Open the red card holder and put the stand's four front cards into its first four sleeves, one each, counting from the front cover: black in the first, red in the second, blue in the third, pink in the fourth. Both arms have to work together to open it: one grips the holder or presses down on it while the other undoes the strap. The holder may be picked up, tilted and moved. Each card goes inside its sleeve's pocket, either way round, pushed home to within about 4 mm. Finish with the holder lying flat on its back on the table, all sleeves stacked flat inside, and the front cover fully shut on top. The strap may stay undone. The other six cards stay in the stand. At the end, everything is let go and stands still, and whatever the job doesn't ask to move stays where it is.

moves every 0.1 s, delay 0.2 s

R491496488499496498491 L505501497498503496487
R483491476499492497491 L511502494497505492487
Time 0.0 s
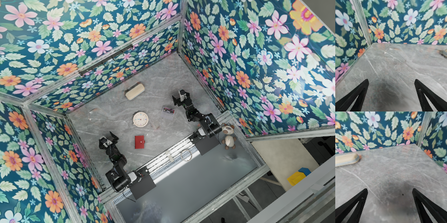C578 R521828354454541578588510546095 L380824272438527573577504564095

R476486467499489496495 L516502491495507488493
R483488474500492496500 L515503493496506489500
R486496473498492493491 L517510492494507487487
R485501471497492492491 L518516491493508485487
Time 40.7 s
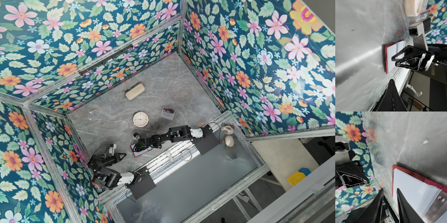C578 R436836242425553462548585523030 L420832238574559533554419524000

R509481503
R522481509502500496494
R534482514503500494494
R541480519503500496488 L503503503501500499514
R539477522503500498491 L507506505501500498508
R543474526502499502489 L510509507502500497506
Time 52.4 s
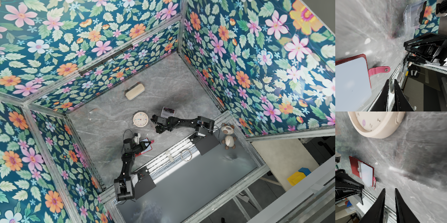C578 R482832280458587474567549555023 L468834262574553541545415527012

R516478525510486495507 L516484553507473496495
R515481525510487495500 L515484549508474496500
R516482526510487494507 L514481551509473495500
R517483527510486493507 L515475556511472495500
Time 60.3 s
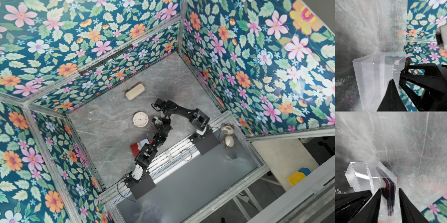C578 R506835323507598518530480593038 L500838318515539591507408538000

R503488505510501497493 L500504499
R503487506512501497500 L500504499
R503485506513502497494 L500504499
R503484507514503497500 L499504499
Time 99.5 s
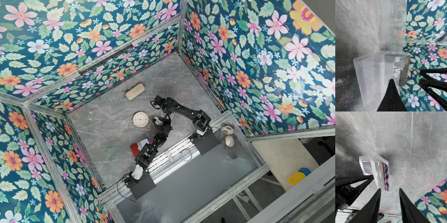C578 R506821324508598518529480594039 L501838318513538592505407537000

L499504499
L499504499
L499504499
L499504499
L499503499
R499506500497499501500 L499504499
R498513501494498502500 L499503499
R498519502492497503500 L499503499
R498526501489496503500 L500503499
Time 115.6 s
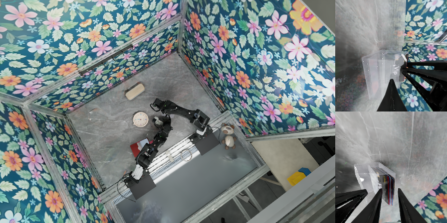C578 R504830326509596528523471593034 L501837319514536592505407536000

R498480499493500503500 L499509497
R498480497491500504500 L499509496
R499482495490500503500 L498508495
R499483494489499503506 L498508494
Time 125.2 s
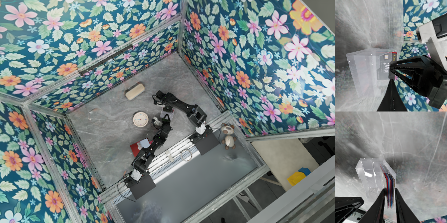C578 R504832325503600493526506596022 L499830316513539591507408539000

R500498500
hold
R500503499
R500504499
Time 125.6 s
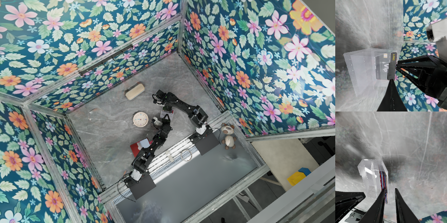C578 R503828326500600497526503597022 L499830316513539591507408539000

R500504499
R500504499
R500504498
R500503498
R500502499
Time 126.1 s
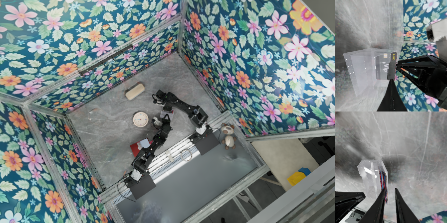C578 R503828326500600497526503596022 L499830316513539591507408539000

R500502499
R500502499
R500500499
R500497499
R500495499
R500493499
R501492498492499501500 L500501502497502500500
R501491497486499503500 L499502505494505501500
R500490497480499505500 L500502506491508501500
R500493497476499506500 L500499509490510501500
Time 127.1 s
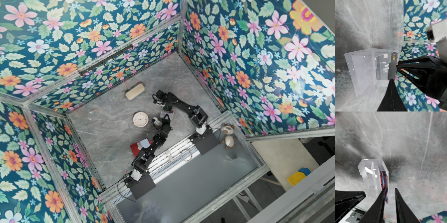C578 R504828325500600495526505596022 L499831316513541590507409540000

R500495493474498506500 L502497509489511501500
R500494489473497507500 L504496507489512501500
R499494488479497506492 L506497505491510501500
R499496488485497504492 L507499504492508501500
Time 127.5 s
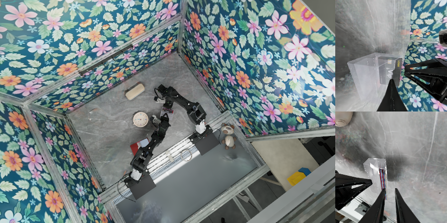C578 R504826327495597477527523593022 L497833319517550585512414549000

R498496490491498503500 L508500504493506500500
R498496493493499502500 L508502505494504500500
R498497496495499502500 L505504505495503500500
R499497496495499501500 L503506504496502500500
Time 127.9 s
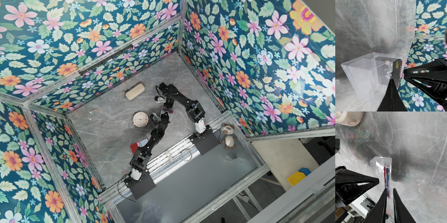C578 R504826326493594467525534591015 L498832321521556580515417554000

R499497497495499501500 L503504504498502500500
R499497497495499501500 L503501505
R499498497496499501500 L503501504
R500499498 L502501503
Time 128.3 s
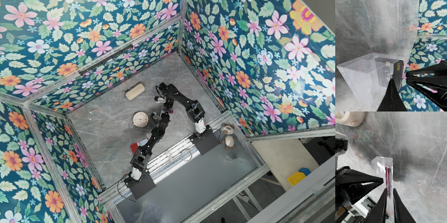C578 R504825326492593465524536590015 L499834322521558578516419556000

L502501502
L502500501
L502501501
L502501501
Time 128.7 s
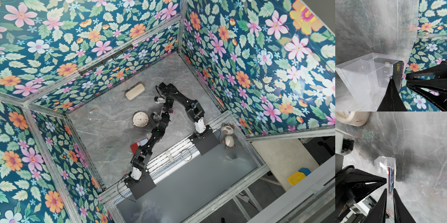C578 R504825325492592462523539589015 L499834322521558579516419556000

hold
hold
hold
hold
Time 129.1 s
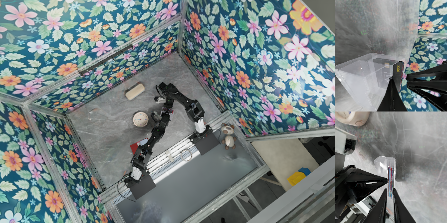C578 R504825325492592462523539589015 L500834323522559578517419556000

hold
L498500501
L497500502
L497500502
L497500503
L498500503
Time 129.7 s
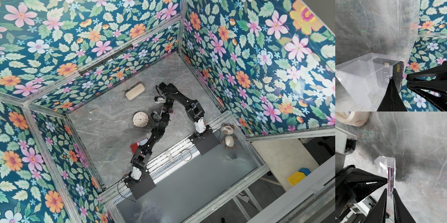C578 R504825325492592462523539589015 L499834323523559578517419556000

L499500504
L500499504502499499500
L500498505504499499500
L500496505506499498500
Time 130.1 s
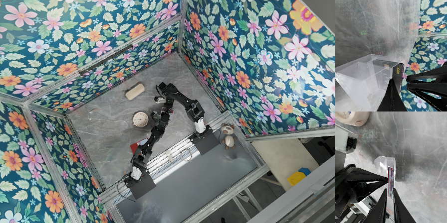C578 R504825325492592462523539589015 L499835324523559577517419557000

L500494505509499497500
L499492505510499497500
L499492504511499497500
L499491504511499497500
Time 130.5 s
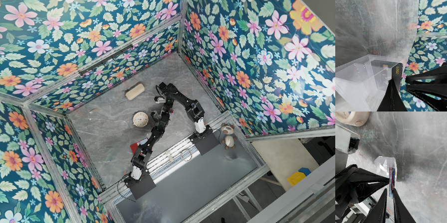C578 R504825325492592462523539589015 L500834325524557579516418554000

L499490504511499497500
L498490504511499497500
L498489505511498497500
L498491504509498497500
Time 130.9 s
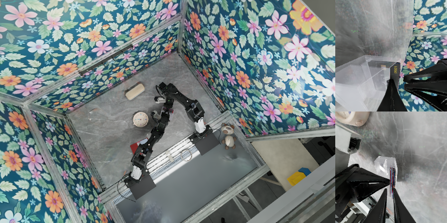C578 R504825325492592462523539589015 L500834325525551582515414548000

L497492503507498498500
L497493502506498499500
L497494501505498499500
L496496501504498499500
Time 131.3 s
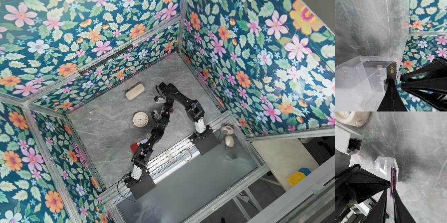C578 R504825325492592462523539589015 L501832326527546585514411544000

L496497500504498499500
L496497500503498499500
L497496501502498500500
L499496502
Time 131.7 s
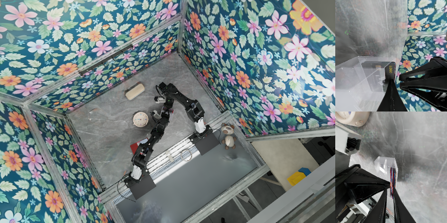C578 R504825325492592462523539589015 L500832326526544586513410542000

L499497501
L500497501
L501498500
L501498500
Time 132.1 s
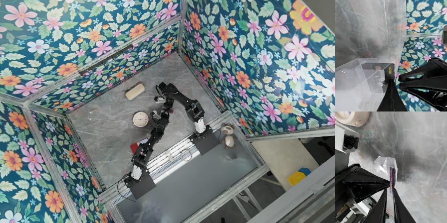C578 R504825325492592462523539589015 L499832326525543587513410541000

L501498500
L501498500
hold
hold
L501498500
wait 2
L500499499499500500500
L500500498497500500500
L499501497496500501500
L499501496495500501500
R500500498502500500500 L500498496494500501500
R499499497503500499500 L500496496493500501500
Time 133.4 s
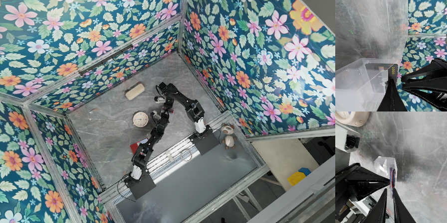C578 R504825325492592462523539589015 L499833325524546586514411544000

R499499495504500499495 L500496496491500501500
R500499494505500499495 L499497494490500501500
R500499492504500499500 L500498494491500500500
R500496494503500500500 L501499494493500499500
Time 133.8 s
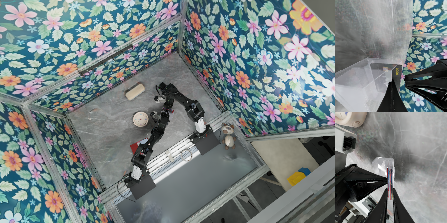C578 R504826326493593464525537590011 L499834325523552582517414549000

R499494496503500502500 L501499495494500499500
R500495496502499502500 L501500495494500499500
R500494495 L501499495495500499500
R501494495 L501499495495501498500
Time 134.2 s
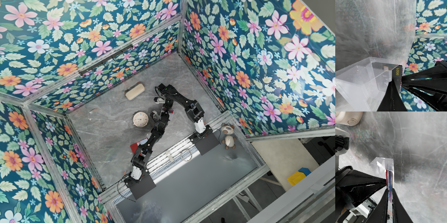C578 R503827325494593465526535590010 L498835324521556580518417553000

R501493495 L501499495496501498500
R501493495 L501499496496501498500
R500493495 L501499496497500498500
R501493495 L501499498
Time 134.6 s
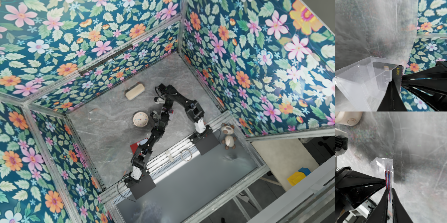C578 R503827325494594465526535590010 L499835324522558579518418555000

R500494496
R500496497
hold
hold
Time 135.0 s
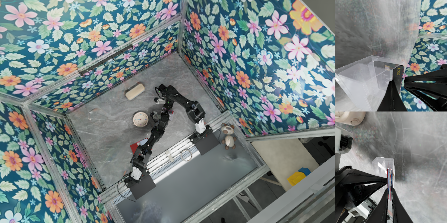C578 R504826324493594466525534591010 L499835323522560577516420557000

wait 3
R499500499
R499499497
R499499496
R499498495
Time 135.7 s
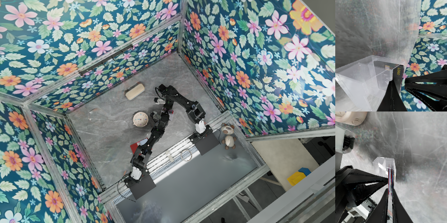C578 R503826323493594466524534591010 L499835323522560577516420557000

R499499497
R499499498
R499501499
R499501499
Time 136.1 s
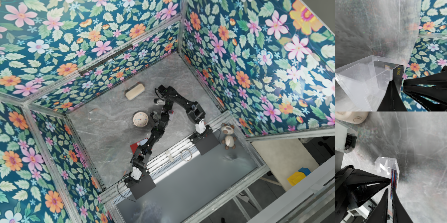C578 R503826322494594466523534591010 L499835323522560577516420557000

R499502499 L500499502
R499501499 L501500503
R499501500 L501500505
L501501506
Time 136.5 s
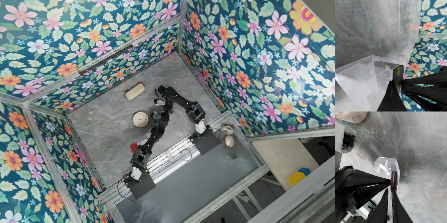C578 R503827322494594466523534591010 L499835323522560577516420557000

L500503504502500500500
L500504503503500500500
L499505503505500500500
L499504503507500499500
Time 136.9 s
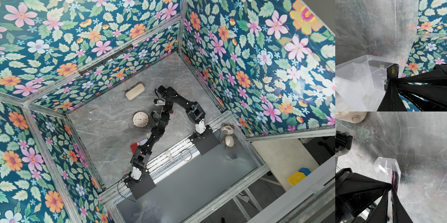C578 R503827322494594466523534591010 L499833324523558578515418556000

L499503503509500499500
L499502503510500499500
L499501504510500499500
L499500504510500499500
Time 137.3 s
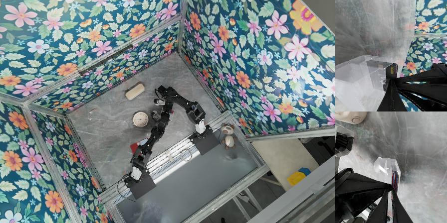C578 R503827322493594467524534591010 L500832325524554580514416552000

L499500505511500499500
L499499505511499499500
L500500505509499499500
L499500505508499500500
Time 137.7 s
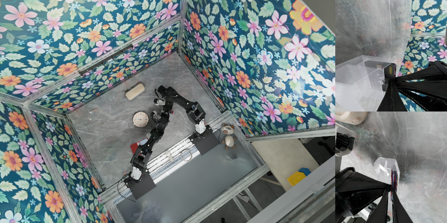C578 R503827322493594467524534591010 L500832324526549583513413547000

L500500505507499500500
L500500505506499500500
L500500505506499500500
L499500504505499500500
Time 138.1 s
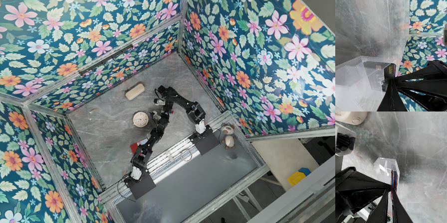C578 R503827322493594467524534591010 L499832325526547584513412545000

L499499503504499500500
L500498502
R501500498 L500498501
R501500498
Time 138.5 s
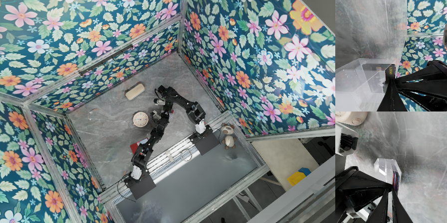C578 R503827322493594467524533591009 L499832325525544586513410542000

R501500498 L499498501
R501500498 L499498501
R501500498 L500498501
R501500498
R501500498
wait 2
R501497498 L500499500499500500500
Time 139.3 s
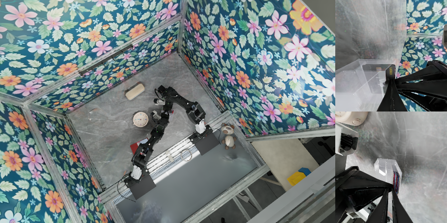C578 R503827322492594467524534591009 L499832326525543587513410541000

R501494498 L500500498497500500500
R501494500 L499500497496500500500
R501494503 L499501496495500501500
R500494507501500501506 L499501495492500501500
R498494510502500501506 L499502494489500502500
R496495511503500502500 L499502493487501502500
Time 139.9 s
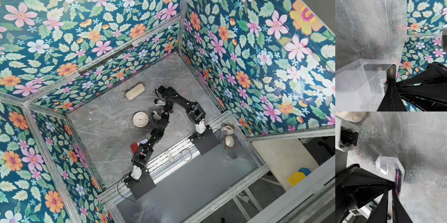C578 R504826321495594465525535590010 L499832325524544587513410542000

R495496511503500503500 L499502492486501503500
R495497511503500503500 L498504490486501502500
R495498511503500503500 L498504490488501502500
R495499511503500503500 L498504490489501501500
